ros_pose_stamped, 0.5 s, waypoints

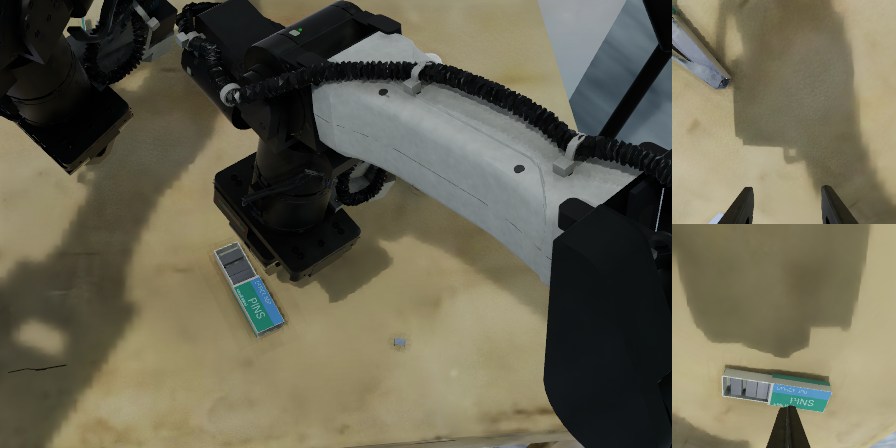R 339 -63 51, -2 3 -100, -83 -56 0, 0. L 452 95 70, 26 -12 -96, -71 -70 -10, 42. Camera -2 8 703, 49 -16 -85, -8 -99 14
right_pose: {position: {x: 0.3394, y: -0.0632, z: 0.0511}, orientation: {x: -0.884, y: 0.467, z: 0.016, w: 0.009}}
right_gripper: {position: 0.0000}
left_pose: {position: {x: 0.4521, y: 0.0952, z: 0.0695}, orientation: {x: 0.909, y: -0.389, z: 0.148, w: 0.006}}
left_gripper: {position: 0.0425}

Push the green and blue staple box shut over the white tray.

right_pose: {position: {x: 0.2919, y: -0.1744, z: 0.1158}, orientation: {x: -0.993, y: 0.111, z: -0.030, w: 0.021}}
left_pose: {position: {x: 0.3555, y: -0.0237, z: 0.0571}, orientation: {x: 0.843, y: -0.523, z: 0.126, w: 0.025}}
left_gripper: {position: 0.0940}
